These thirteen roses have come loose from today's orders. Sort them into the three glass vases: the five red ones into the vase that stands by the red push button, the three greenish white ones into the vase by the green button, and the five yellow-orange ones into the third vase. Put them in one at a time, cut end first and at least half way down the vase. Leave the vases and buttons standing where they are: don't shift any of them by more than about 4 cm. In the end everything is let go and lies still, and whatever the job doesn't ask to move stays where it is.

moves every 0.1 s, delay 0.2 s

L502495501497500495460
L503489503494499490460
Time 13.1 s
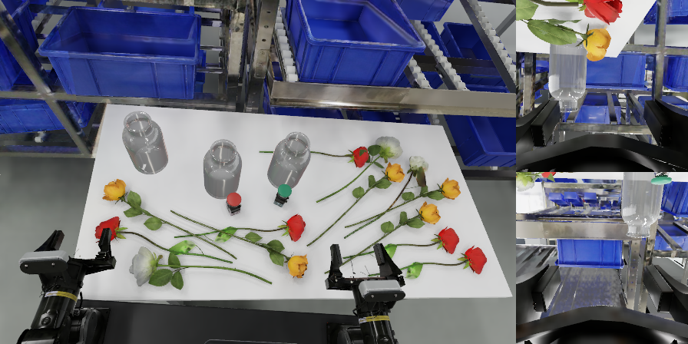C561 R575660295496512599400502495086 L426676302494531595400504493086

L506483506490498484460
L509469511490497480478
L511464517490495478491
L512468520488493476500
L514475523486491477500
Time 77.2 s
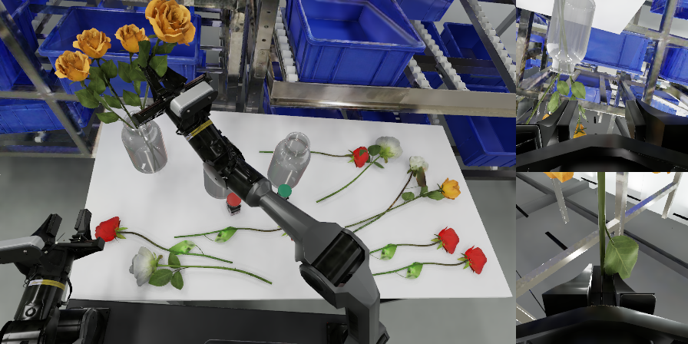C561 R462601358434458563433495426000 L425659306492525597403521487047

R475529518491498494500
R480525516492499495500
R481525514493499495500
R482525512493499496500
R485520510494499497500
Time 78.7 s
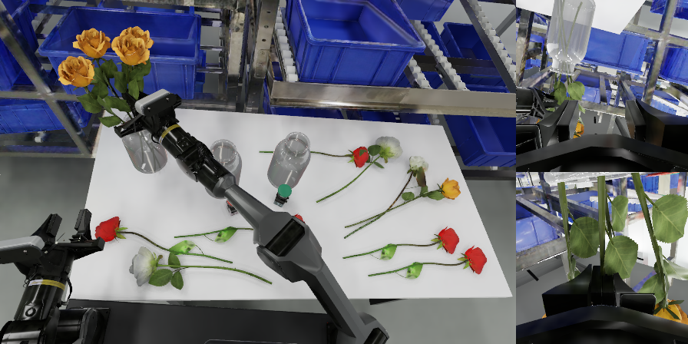C561 R442640373427495568433488427000 L425659306492525597403521487047

R499492498500499502500
R499494498500500501500
R499494498499500501500
R500493497
R500492497500500501540
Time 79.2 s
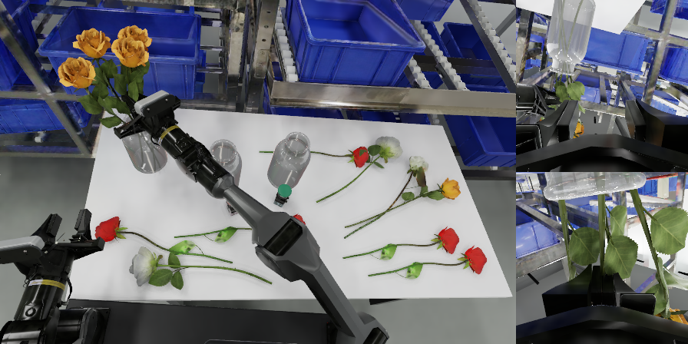C561 R442642373427497568433487427000 L425659306492525597403521487047

R500492498501499501540
R500491498501499501536
R501489498501500502516
R503487500
R504488502
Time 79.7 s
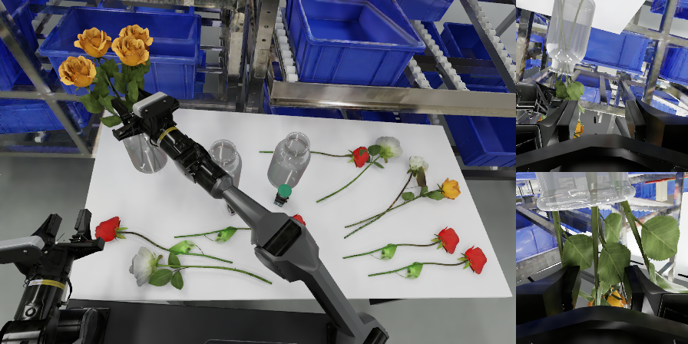C561 R441644372426499567433487427045 L425659306492525597403521487047

R505488502
R504489502
R504490502
R503492502
R503495502
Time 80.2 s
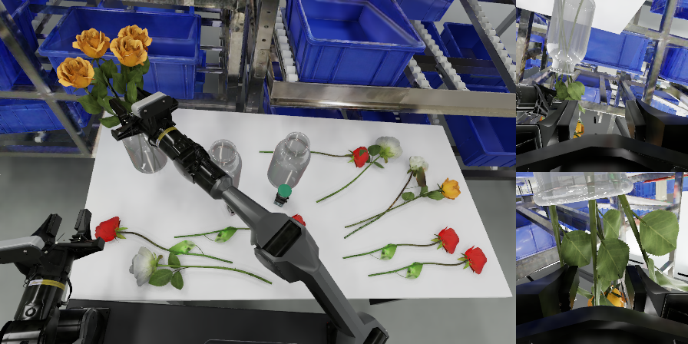C561 R441643372426498568433487427047 L425659306492525597403521487047

R502497501
hold
R499500498
R496502496
R496502496
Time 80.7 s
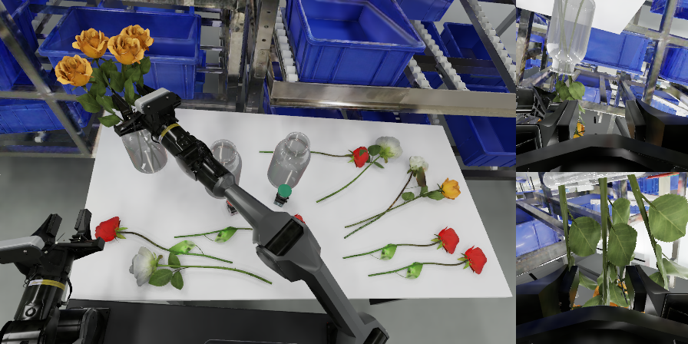C561 R442640373427497569432487428047 L425659306492525597403521487048

R496502496
R497502497
R497502497
R498502498
R499502500
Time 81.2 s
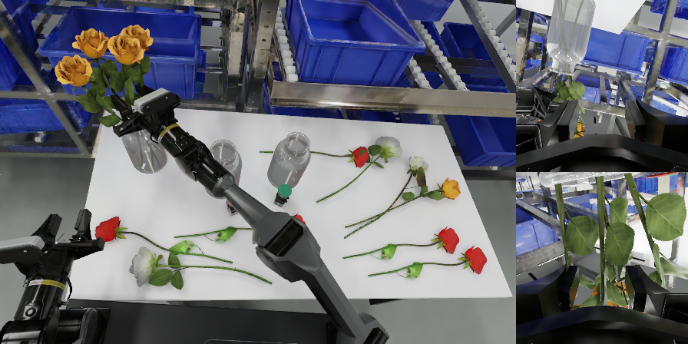C561 R442640373427497568433487427047 L425659306492525597403521487048

R500502500
hold
R500502501
hold
hold
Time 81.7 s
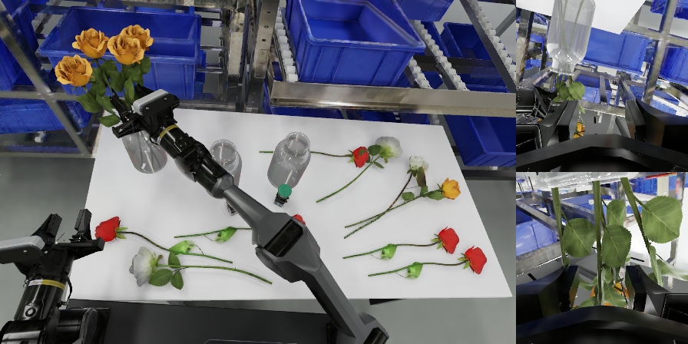C561 R441641372427497568433487427047 L425659306492525597403521487048

R504500498
R508500495
R514501489
R519499484
R525498479500500500500
R529499475
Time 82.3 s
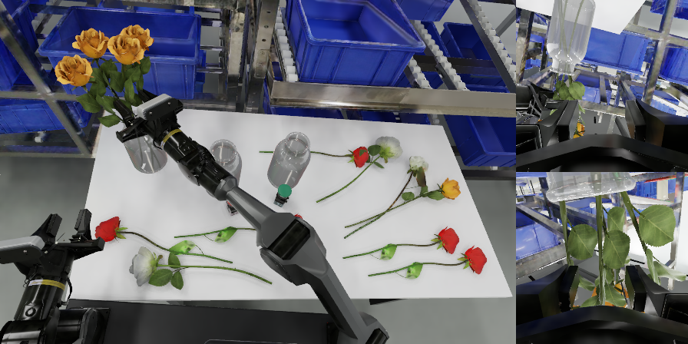C561 R444643370427498568433486427047 L425659306492525597403521487048

R544503483498502498483
R557508494495505496483
R569512514492510494491
R575516529489513493500
R576519538487515492500
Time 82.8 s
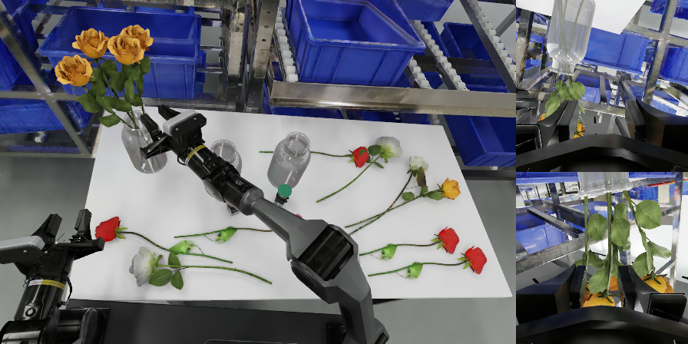C561 R461642361429503570430486430031 L425659306492525597403521487048

R576524541484515491500
R575527539483516490500
R576529537482516490500
R577530533482517491500
R579531531481517492500
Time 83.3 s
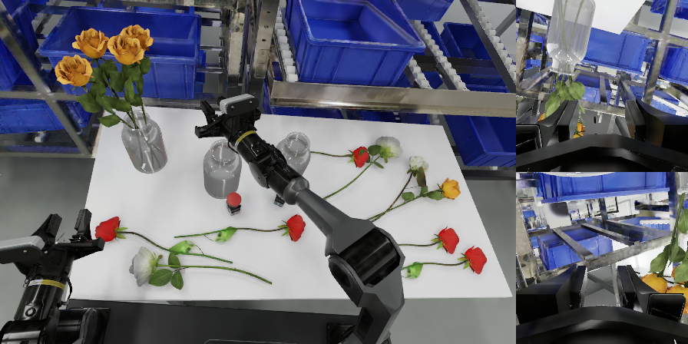C561 R493644375446520582416482449031 L425659306492525597403521487048

R581531526481518492500
R582531523481518493500
R582530518481519495500
R582531515481519496500
R582534510480519496500
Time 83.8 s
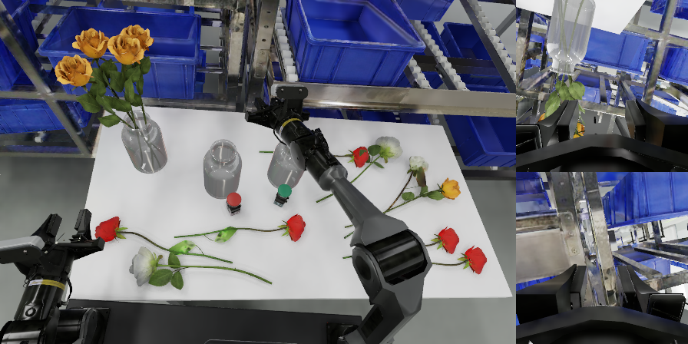C561 R527650384470542585405480476031 L425659306492525597403521487048

R583537507480519496500
R582540503479520498500
R582543500479521499500
R582547496479521500500
R582552493478521500500
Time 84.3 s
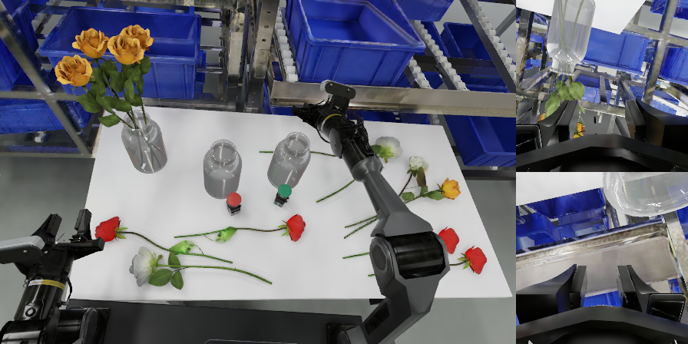C561 R560657386493560580402480507031 L425659306492525597403521487048

R582555488478521501500
R581554485478522501500
R580554479479522502500
R580553475479523503500
R579553469479523504500
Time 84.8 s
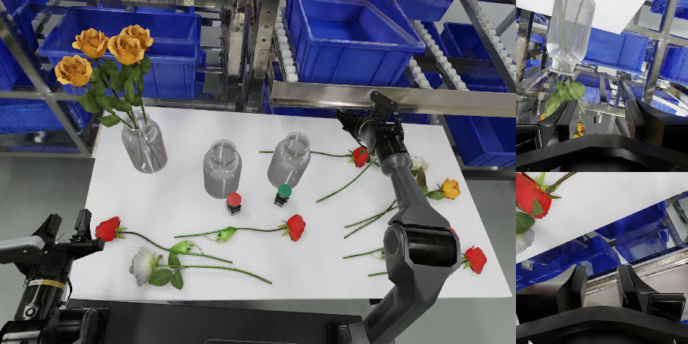C561 R593668383513574566410481539031 L425659306492525597403521487048

R577553464478523504500
R574553458478523505500
R572553453478524506500
R567551449478523506500
R562549447478523507500
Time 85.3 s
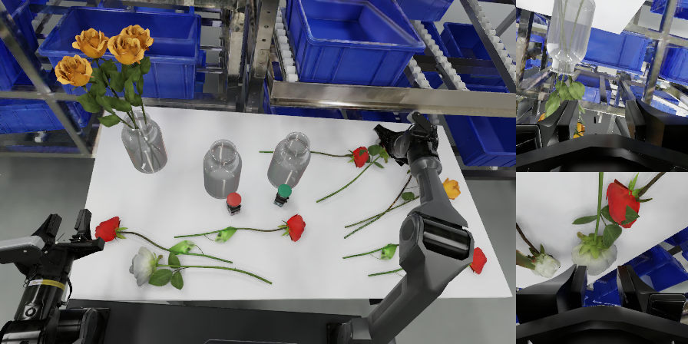C561 R624679372525585546429484569031 L425659306492525597403521487048

R551545447480520507500
R543542448481519507500
R533538453482515506500
R526535457483513506500
R514530466485508505500
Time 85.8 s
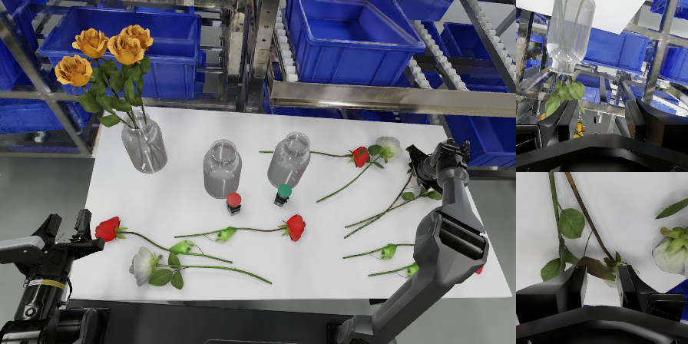C561 R647689356529592526452490587031 L425659306492525597403521487048

R504526473487505504500
R498524479488502504500
R497523480488502504500
R496523480488501504500
R496523480488501504500
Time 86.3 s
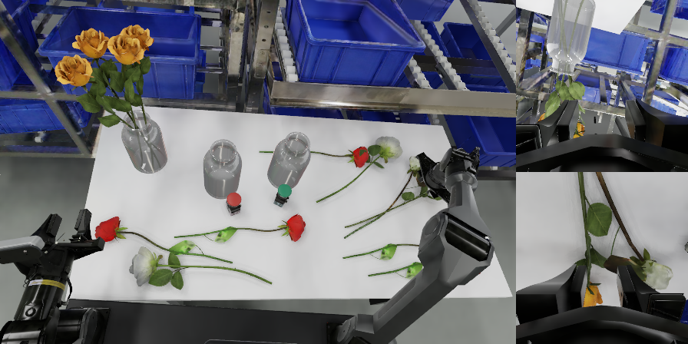C561 R653691351529593520460493591031 L425659306492525597403521487048

R497520483490501504500
R498513487492501503500
R499507491495501501500
R500502496
hold
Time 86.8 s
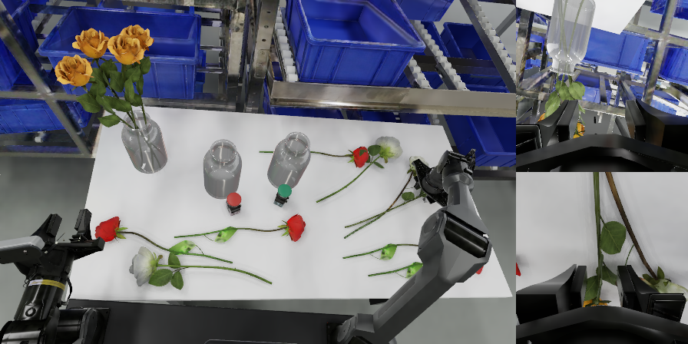C561 R652697347526596512461499592031 L425659306492525597403521487048

hold
hold
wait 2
R502507502
R505515503
R504514503
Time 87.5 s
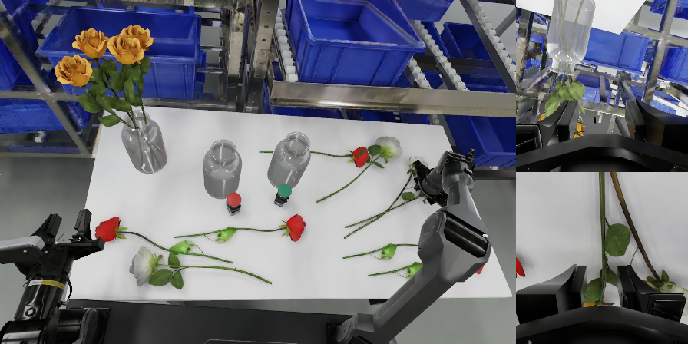C561 R652697346526596510461501592031 L425659306492525597403521487048

R505514504
R506512505
R507512505
R506511504
R506509504
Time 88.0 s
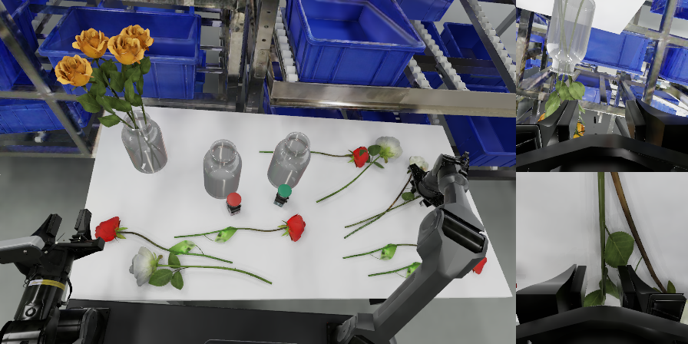C561 R652703346525596509461502592031 L425659306492525597403521487048

R506507504
R505505503
R505505503
R505506503
R504504503
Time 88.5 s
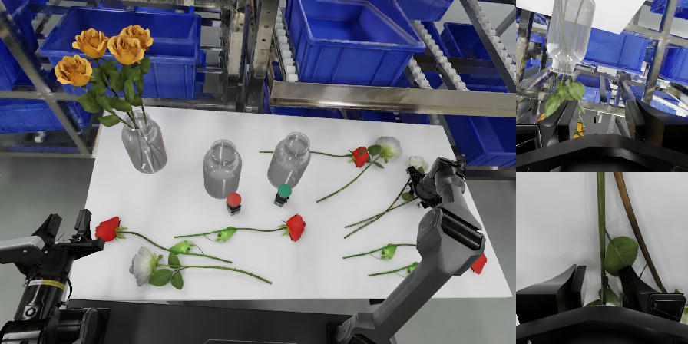C561 R654707347525596509461502592031 L425659306492525597403521487048

R504502503502500499470
R503499503502500499470
R503499502502500500486
R502499501
R502499502
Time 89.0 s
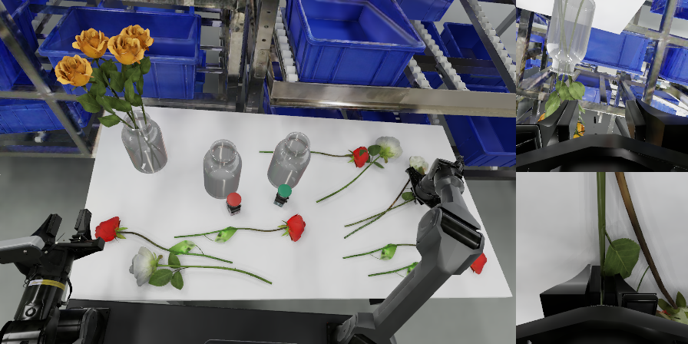C561 R654709347526596509461502592002 L425659306492525597403521487048

R501499502
R500499502
R500499502
hold
hold
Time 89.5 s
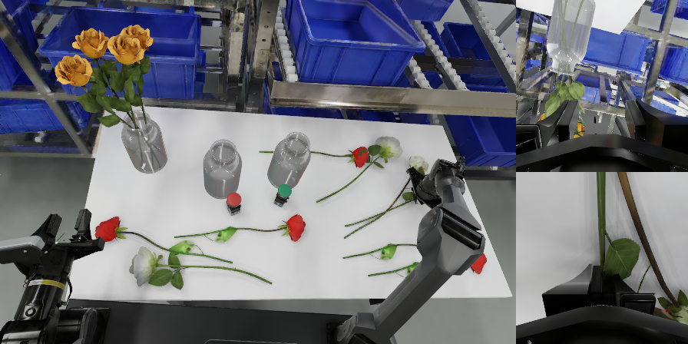C561 R655709347526596510462501592000 L425659306492525597403521487048

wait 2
R498485498
R496470496
R494447507505498497500
R494431518510497494500
R492422530517495491500
R489419537520493490500
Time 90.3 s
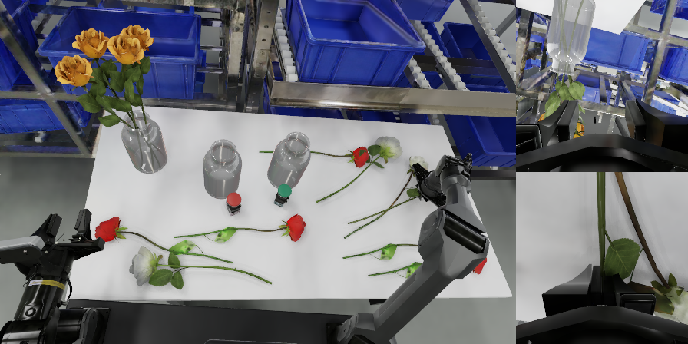C561 R655700348527595513461498592000 L425659306492525597403521487048

R486418539522492489500
R485416540524492488500
R482414538525492487500
R480412537526491487500
R477410534527491488500
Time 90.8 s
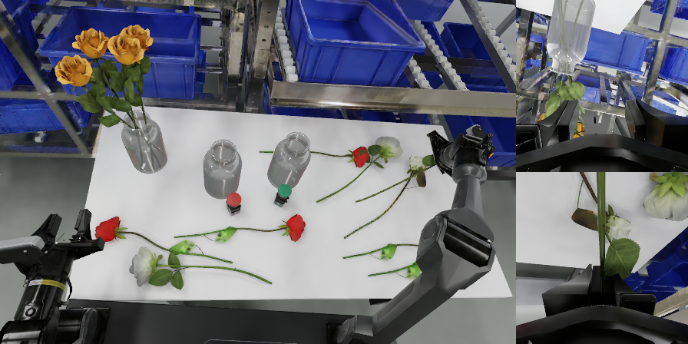C561 R652669362538584539453481586000 L425659306492525597403521487048

R475407531527491487500
R471405527528490488500
R468404525529490488500
R465403520529490488500
R461402517529489488500
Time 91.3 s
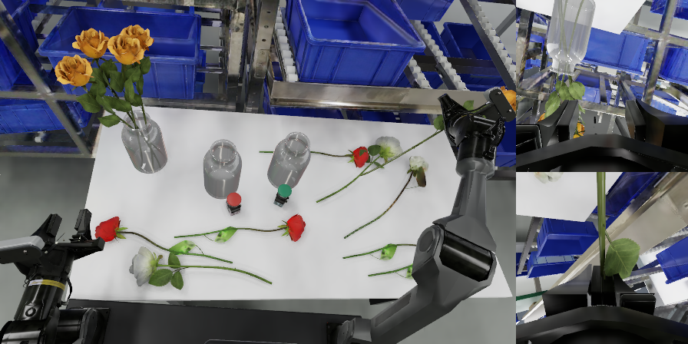C561 R644638373543562566440465572000 L425659306492525597403521487048

R457403513529488488500
R454403510530488488500
R448406506530487489500
R444407503530486489500
R438411500529485489500
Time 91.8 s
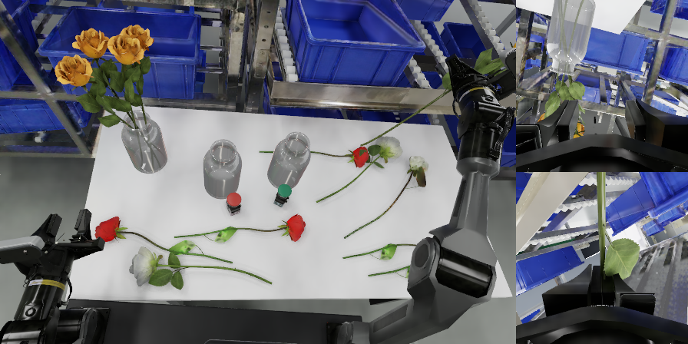C561 R629607379540532586426456551000 L425659306492525597403521487048

R434413498529484489500
R428420496529483490500
R424425494528482490500
R420433493527481491500
R417438491527481491500
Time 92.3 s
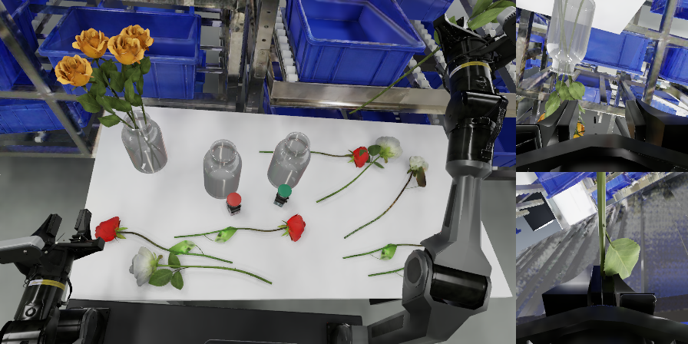C561 R605580382523501597413456521000 L425659306492525597403521487048

R414446488526481493500
R413453487525481494500
R412462486523482495500
R412470486521482495500
R411482487519483495500
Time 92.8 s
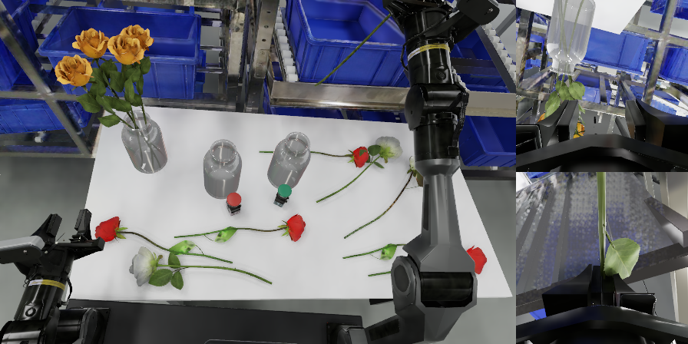C561 R571563381496474597407465487000 L425659306492525597403521487048

R411491488517483496500
R412499487516484496500
R413503485516485497500
R415507481515486497500
R417510478515487498500
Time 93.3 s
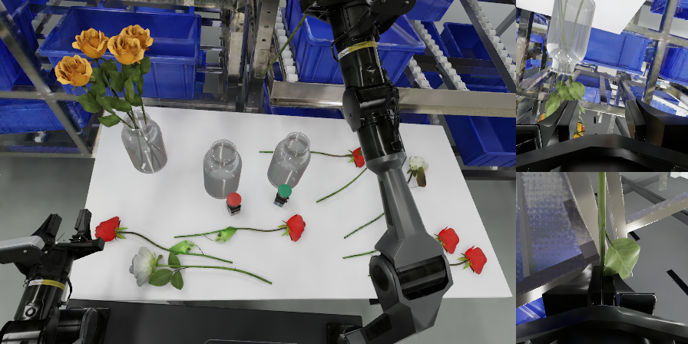C561 R533560378470460586411480459000 L425659306492525597403521487048

R420513473514488499500
R422515470513488499500
R425517465513489500500
R427518462512489501500
R433517459512490501500
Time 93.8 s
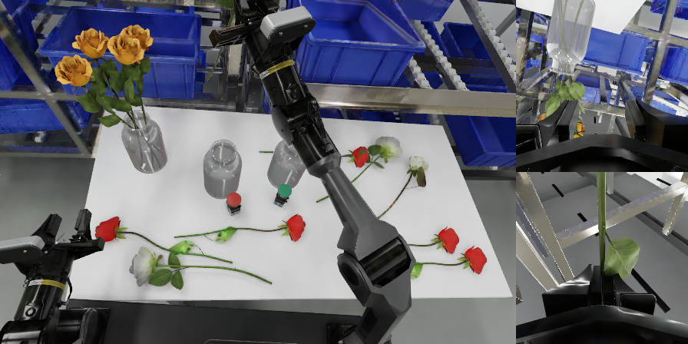C561 R497569371451452573419495442000 L425659306492525597403521487048

R438517458511491502500
R449513459510492503500
R457511461510493504500
R469506466508495505500
R476503470507496505500
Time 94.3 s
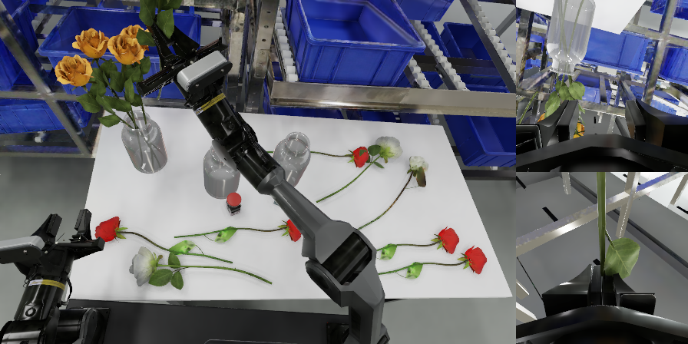C561 R467581357438448559428507431000 L425659306492525597403521487048

R489497479505497506500
R499491487504498506500
R505488492503499506500
R506487494502499506500
R506488494502499506500
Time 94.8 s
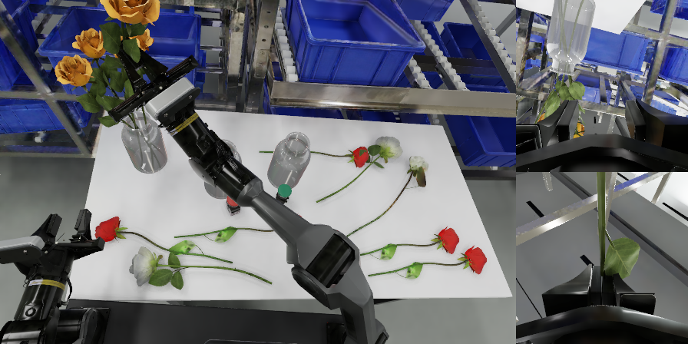C561 R457586349435446554431512429000 L425659306492525597403521487048

R506488494502499506500
R505489495502500505500
R504492496501500504500
R502494497
R501496498
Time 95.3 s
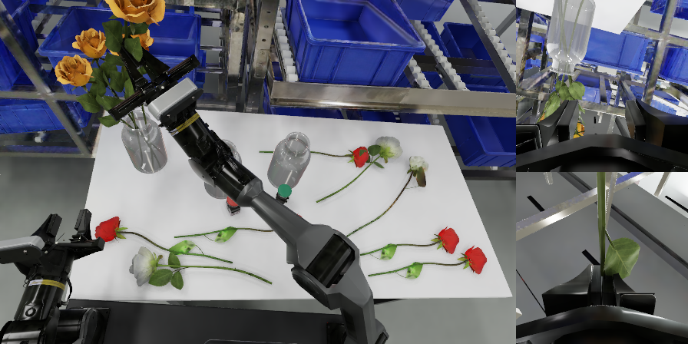C561 R458584349437443553431510429000 L425659306492525597403521487048

R501497499
R501498499
R500498499
R501498499
R500498499
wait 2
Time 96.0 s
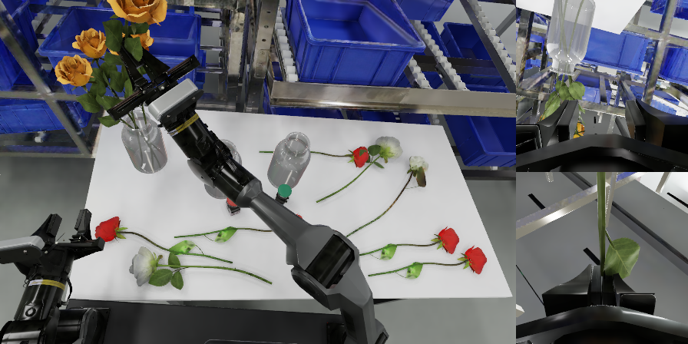C561 R458583348438442553431509429000 L425659306492525597403521487048

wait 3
R499509501
R498519502
R498529503499499499500
R496536504
R496538504
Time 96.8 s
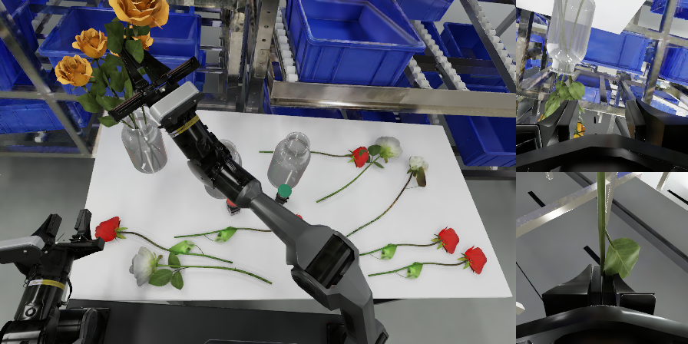C561 R459584348439440552431509429000 L425659306492525597403521487048

R496539504
R489537509498500496500
R481535513496500494500
R474536518495500491500
R470536521494501490500
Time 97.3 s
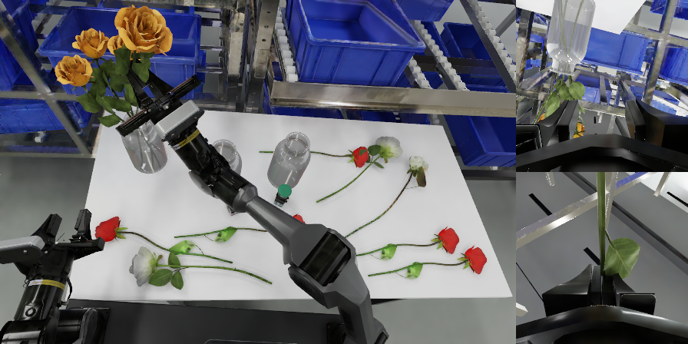C561 R458595349438441553431509429000 L425659306492525597403521487048

R478528515496500492500
R479530516495501491500
R479533518495501490500
R479534519494501491500
R480538519494501490500
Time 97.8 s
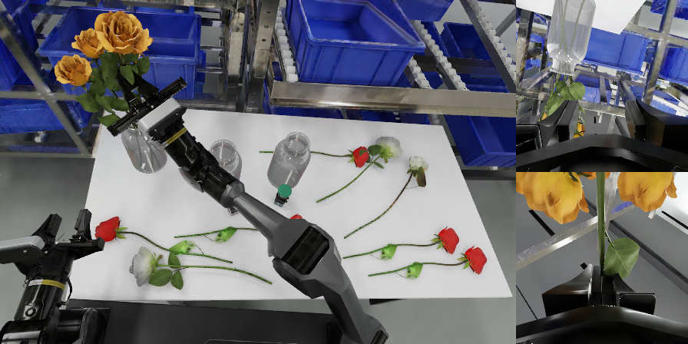C561 R450606356434450556431512429000 L425659306492525597403521487048

R482538519494501490500
R486531517495501491500
R489532517496502491500
R492531517496502491500
R495528516497502492500
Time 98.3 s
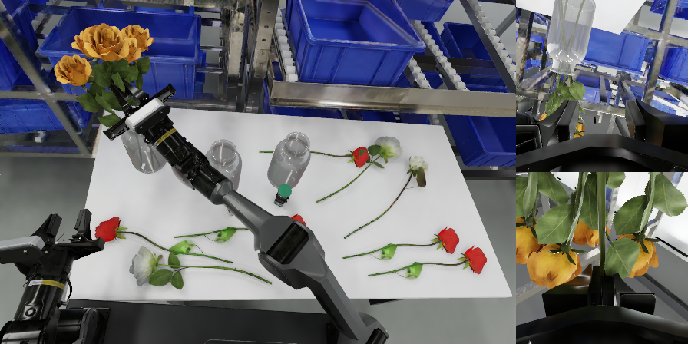C561 R442622363429465561432513428000 L425659306492525597403521487048

R498524514497502493500
R500518512498502495500
R502512510499502496500
R503507509500502497500
R504502507
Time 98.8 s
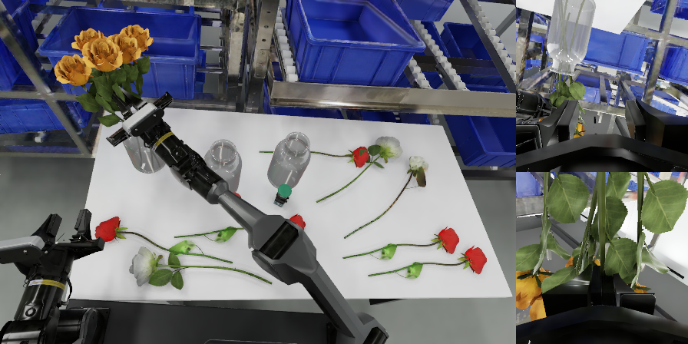C561 R439635367427477564432516428000 L425659306492525597403521487048

R505500507
R505499507500501500500
R505500507500501499500
R505500506
R505501507500501499500
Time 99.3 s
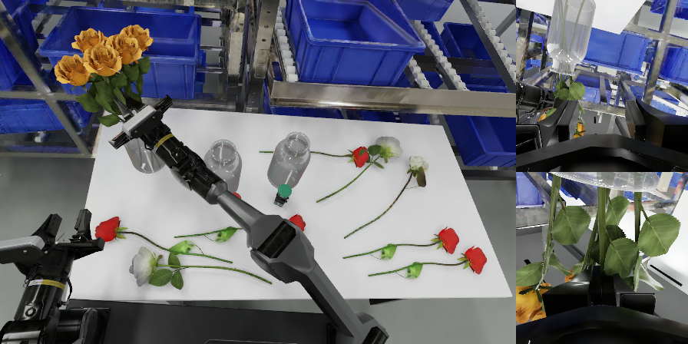C561 R438640369426481565433518428000 L425659306492525597403521487048

R506500507
R506498506500501500522
R506495506501501500522
R506495506501501500513
R506495505
